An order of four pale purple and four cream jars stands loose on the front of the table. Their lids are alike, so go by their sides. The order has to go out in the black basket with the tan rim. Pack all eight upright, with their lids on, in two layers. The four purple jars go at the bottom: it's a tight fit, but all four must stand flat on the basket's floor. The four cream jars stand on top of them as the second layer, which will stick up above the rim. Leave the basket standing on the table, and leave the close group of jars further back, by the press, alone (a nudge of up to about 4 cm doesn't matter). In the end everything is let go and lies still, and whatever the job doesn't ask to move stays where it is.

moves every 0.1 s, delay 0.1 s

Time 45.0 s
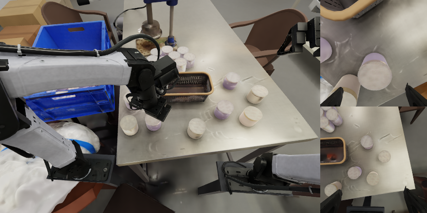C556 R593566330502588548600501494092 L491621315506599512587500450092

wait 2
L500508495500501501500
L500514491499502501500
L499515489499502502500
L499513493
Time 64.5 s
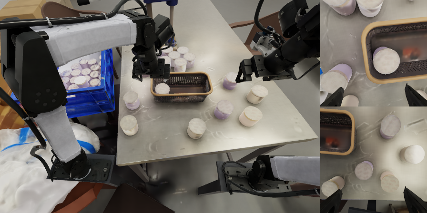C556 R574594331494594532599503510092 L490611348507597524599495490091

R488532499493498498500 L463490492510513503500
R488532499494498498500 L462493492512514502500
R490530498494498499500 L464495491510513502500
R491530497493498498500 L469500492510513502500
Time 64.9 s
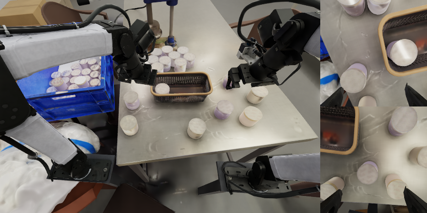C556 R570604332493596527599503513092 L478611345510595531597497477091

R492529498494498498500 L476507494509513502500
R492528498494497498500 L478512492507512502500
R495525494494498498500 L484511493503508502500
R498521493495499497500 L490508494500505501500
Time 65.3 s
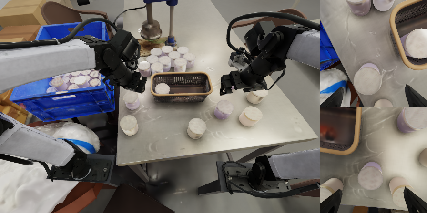C556 R567611332493597522599504516092 L470615343512592537594502467091

R499518492495500497500 L494507496499503500500
R500517493495500497500 L496506497
R500515494496500497500 L497506497499501499500
R500514495496500497500 L497505497498501499500
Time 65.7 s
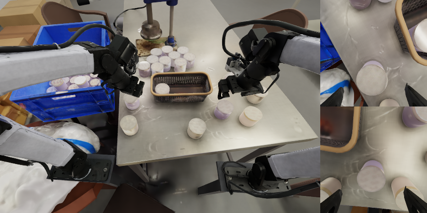C556 R566616331494598518599503517092 L468618342511593535593503464091

R500514495496500497500 L497506497
R500514494496500497500 L497508497498501499500
R500512494497500497500 L497508496
R500509496498500497500 L498505498
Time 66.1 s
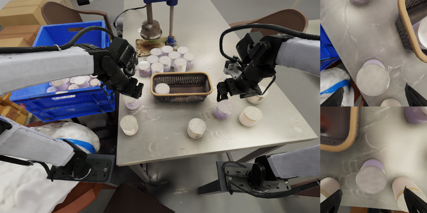C556 R566618330495599515599502517092 L466620341511593534593502463091

R500508497498501498500 L499503498
R501507497 L500502499
R501507497 L500502499
R501507497 L500502499
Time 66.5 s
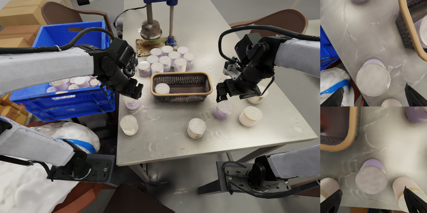C556 R566619330496599515599502517092 L466621341512594533593502463091

R501507497
R500505497
R500503498
hold
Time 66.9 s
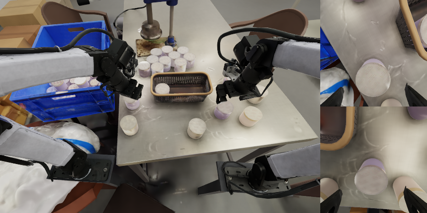C556 R566620329497599514599501516092 L466621341512594533593501463091

hold
hold
hold
L498507499
L497513498499499500500
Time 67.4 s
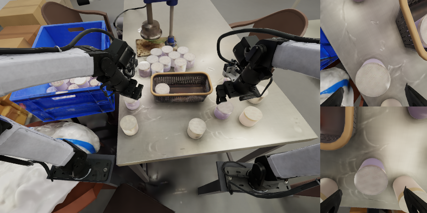C556 R566620329497599513599501516092 L466622341512594533593501463091

L496515496
L498514497
L499513498
L499512498
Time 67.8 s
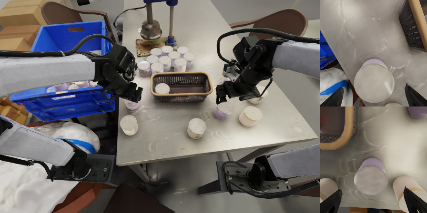C556 R566620329497599513599501516092 L465626340512594533593501463091

L500511499
L500509499
L501508501500500499494
L502507503501500499494
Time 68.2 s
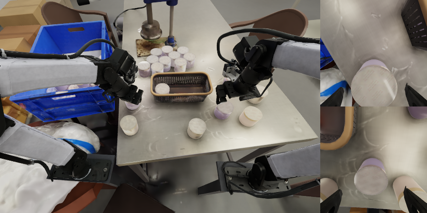C556 R566620329497599513599501516092 L466629341513594533593501463089

L502506502
L501504500
L500503499
hold
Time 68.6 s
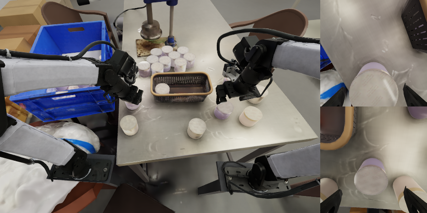C556 R566620329497599513599501516092 L466630341513593534593500463085

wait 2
L504491506503500498473
L507480512506500496473
L507480511506500496488
L506480511506500497493
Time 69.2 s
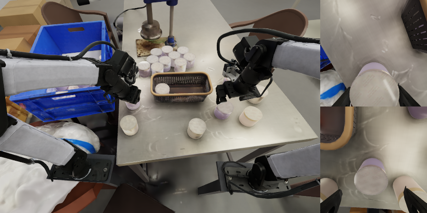C556 R566620329497599513599501516092 L466630341514593534593500463066

L506480511506500497493
L506481511506500497493
L506480511506500497490
L506480511506500497490
L506481511506500497490
L504486508504500498490
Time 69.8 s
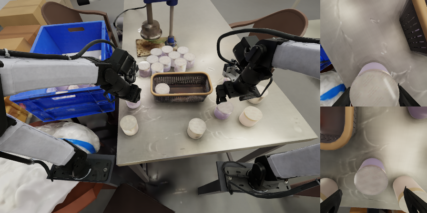C556 R566620329497599513599501516092 L467628343515592536593499463066

L502484505505500498490
L501480503506500497490
L504464503505502498490
L507451503502505499490
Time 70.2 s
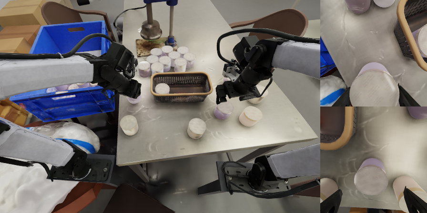C556 R566620329497599513599501516092 L468622344518589541593499463066

L523447510501507500490
L538448514501509500490
L545467515500509500490
L545490512498508502490
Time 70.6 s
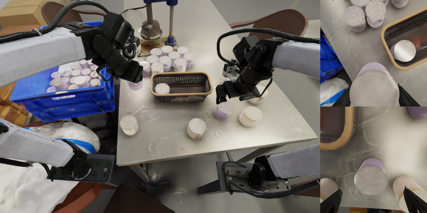C556 R566620329497599513599501516092 L477599349523587543590499456066

L542503510496507503490
L529507506496505503490
L530507508497504503490
L534508509497504503490
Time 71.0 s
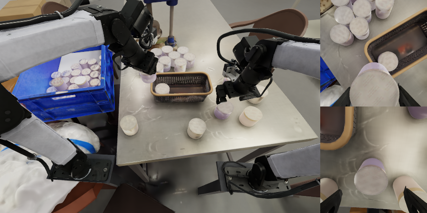C556 R566620329497599513599501516092 L487598352524588540587499450066

L543510512498505503490
L531513506497503503490
L530513506497503503490
L533511509497503503490
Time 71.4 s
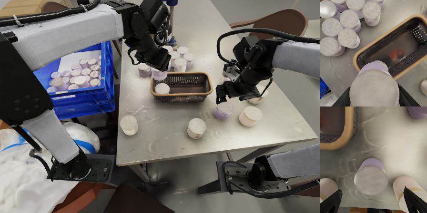C556 R566620329497599513599501516092 L498597355526589538583499445066

L542511512498504503490
L531514507497503503490
L531515507497503504490
L532513508498503504490
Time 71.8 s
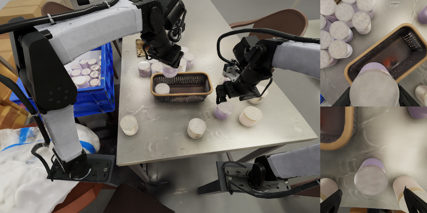C556 R566620329497599513599501516092 L510597359527590535580499441066

L537513510499503503490
L527516505498503503490
L512524503496501504490
L501528502495500505490
